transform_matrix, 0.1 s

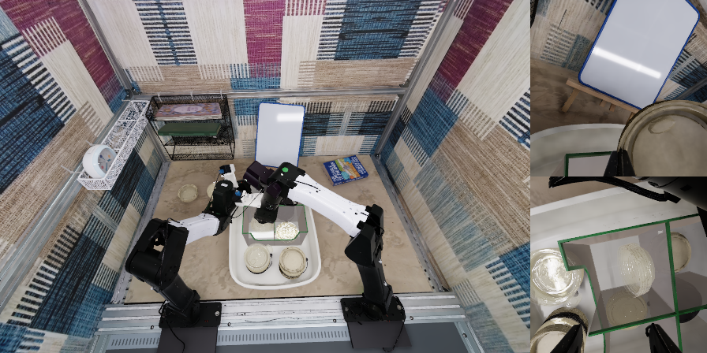R 265 53 208, 13 24 -96, 97 -21 8, 48. L 437 109 189, 88 -43 -23, -23 -78 58, 2. Camera -138 43 891, 64 0 -77, -3 -100 -2
right matrix: 0.187 0.974 0.129 0.265 0.947 -0.214 0.240 0.053 0.261 0.078 -0.962 0.208; gripper: 0.048
left matrix: 0.424 -0.234 0.875 0.437 0.453 -0.782 -0.428 0.109 0.785 0.578 -0.225 0.189; gripper: 0.002

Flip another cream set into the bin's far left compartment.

right matrix: 0.312 0.931 0.192 0.301 0.863 -0.362 0.352 0.037 0.397 0.056 -0.916 0.235
left matrix: 0.211 -0.360 0.909 0.430 0.596 -0.689 -0.411 0.084 0.775 0.629 0.069 0.255; gripper: 0.000
